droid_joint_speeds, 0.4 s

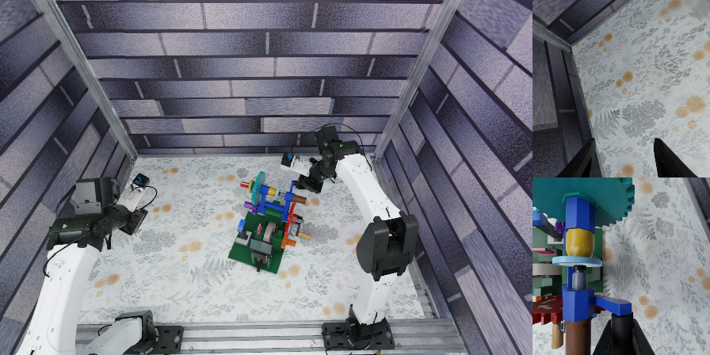R joints 12 107 106 -68 -22 -56, 406 -159 225, 24 43 -87, 93 -35 9, 17. L joints 6 60 68 -55 0 35, 285 335 272, 67 7 -74, -35 -85 -39, 56. Camera -115 -36 903, 63 -1 -78, -2 -100 0

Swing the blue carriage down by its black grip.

[0.19, -0.36, -0.30, 0.04, 0.09, 0.22, 1.00, 0.00, 0.00, 0.00, 0.00, 0.00, 0.00, 0.42]
